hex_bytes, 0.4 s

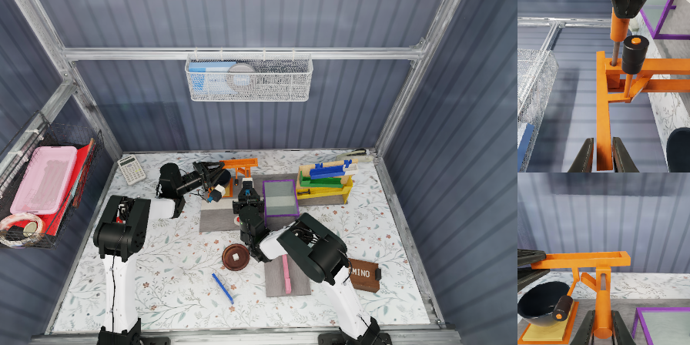R -43 777 570, -4 0 100, 100 1 4, 13. L -139 763 645, 83 0 55, 0 100 0, 16. Camera 925, -1 78 63, 100 1 0

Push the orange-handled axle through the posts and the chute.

81680A87E8057FE805FFF80181F7FF7F48017F9D4B
